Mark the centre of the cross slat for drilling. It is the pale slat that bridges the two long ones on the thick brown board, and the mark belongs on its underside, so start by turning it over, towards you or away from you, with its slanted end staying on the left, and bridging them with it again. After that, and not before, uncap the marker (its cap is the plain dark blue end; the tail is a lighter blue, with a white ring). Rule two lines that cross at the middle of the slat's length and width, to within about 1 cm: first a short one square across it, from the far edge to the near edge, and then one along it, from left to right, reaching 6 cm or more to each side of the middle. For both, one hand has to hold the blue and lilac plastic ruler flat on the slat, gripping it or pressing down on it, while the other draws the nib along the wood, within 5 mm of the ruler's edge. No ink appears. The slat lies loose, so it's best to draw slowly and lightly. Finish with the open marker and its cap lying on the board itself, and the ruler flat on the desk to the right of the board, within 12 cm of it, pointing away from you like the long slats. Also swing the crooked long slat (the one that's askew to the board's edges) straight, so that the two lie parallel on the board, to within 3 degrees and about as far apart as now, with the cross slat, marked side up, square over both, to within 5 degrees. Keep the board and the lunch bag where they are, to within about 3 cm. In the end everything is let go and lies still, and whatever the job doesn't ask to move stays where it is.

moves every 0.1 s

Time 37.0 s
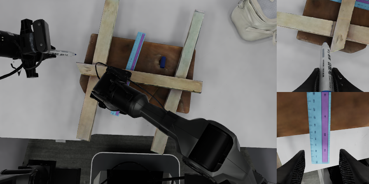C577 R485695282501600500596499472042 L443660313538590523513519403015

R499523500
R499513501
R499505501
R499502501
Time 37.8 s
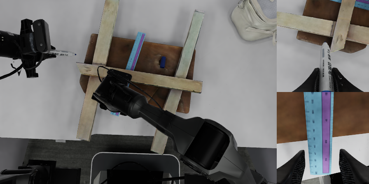C577 R485700282500600500596500472042 L443660313538590523513519403015

hold
hold
R500499500500501500483
R500499500500501500483
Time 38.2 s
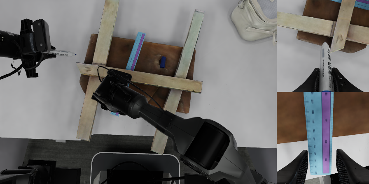C577 R485700282500600500596500471032 L443660313538590523513519403015

R500499500500500500491
hold
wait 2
R500497497500500500490
R500495493
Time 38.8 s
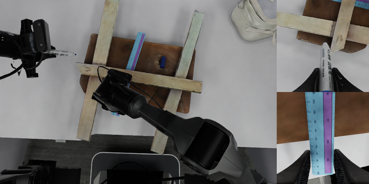C577 R485700282500600500596500471028 L443660313538590523513519403015

R499495476500498500490
R498496460500496500490
R497497449500495501490
R496498447500495501490
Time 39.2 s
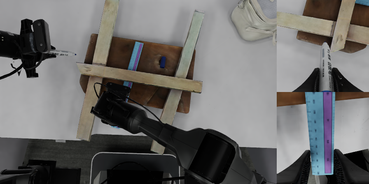C577 R485699271502600499597498475028 L443660313538590523513519403015

R496498447500496501490
R496498447500496501490
R496495448498496501490
R496492449497497502490
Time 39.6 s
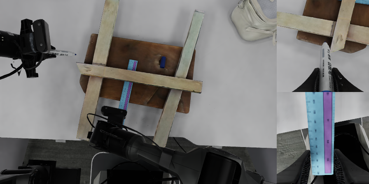C577 R484699252502600498598498481028 L443660313538590523513519403015

R497486453495497502490
R498481455493497502490
R499478457492497502490
R501477456491497501490
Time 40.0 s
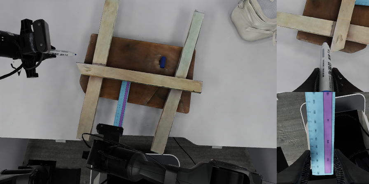C577 R481693238498600492599501484028 L443660313538590523513519403015

R502483467493497500490
R502488478495498499490
R501491489502499499490
R501490494507500499490
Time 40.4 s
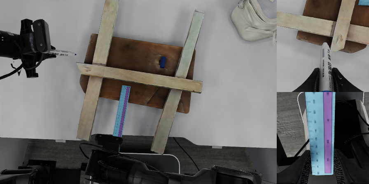C577 R482690230499599488599500485028 L443660313538590523513519403015

R500489495511500499490
R499489498512500499490
R509491518509500499490
R518493537505500499490
